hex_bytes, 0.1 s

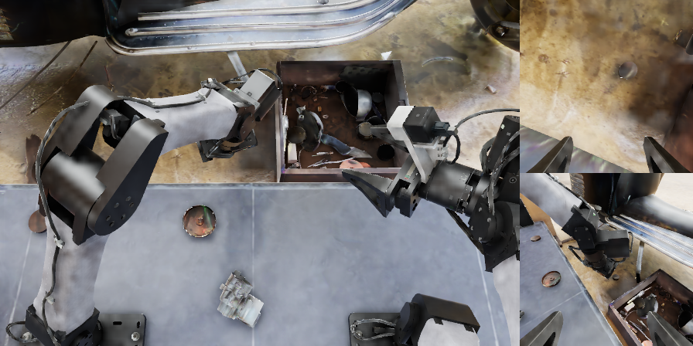R 151 500 231, -77 35 53, 57 1 82, 78. L -75 752 372, -20 93 30, 93 8 37, 67. Camera 884, 1 93 37, 100 -1 0

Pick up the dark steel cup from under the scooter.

80080080080080080027D80580D8678158017E1444
